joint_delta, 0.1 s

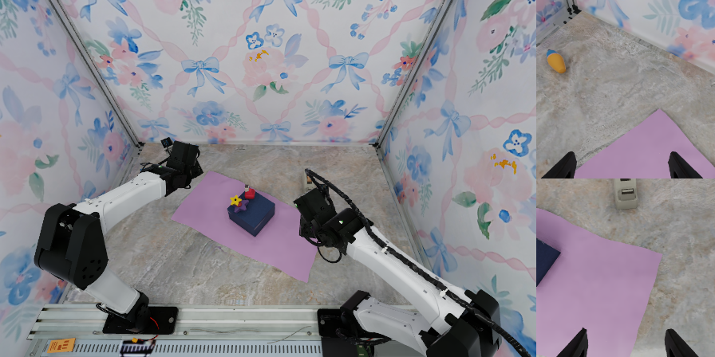R joints 38 62 51 -52 23 37, 240 -202 166, 56 -6 -82, -9 -100 0, 58. L joints -20 95 69 -22 -33 -38, 440 244 177, 72 31 -62, 47 -87 12, 72. Camera -115 -58 822, 62 0 -78, 1 -100 1

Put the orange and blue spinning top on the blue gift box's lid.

R500500500500500500501 L537525543485499488499
